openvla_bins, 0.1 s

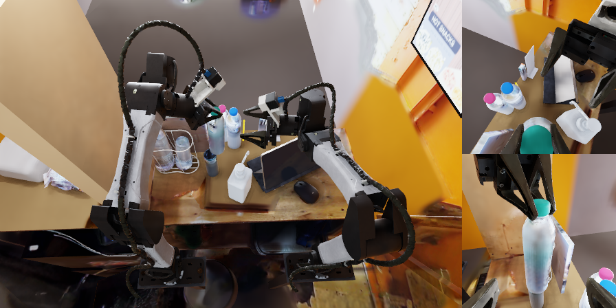R 43 -85 730, -98 -5 17, 14 -85 51, 83. L -41 -116 698, 71 0 71, 47 75 -46, 26. Camera 894, -2 -49 -87

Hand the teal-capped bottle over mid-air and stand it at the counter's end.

128 128 128 129 128 129 224 128 128 128 127 128 128 0
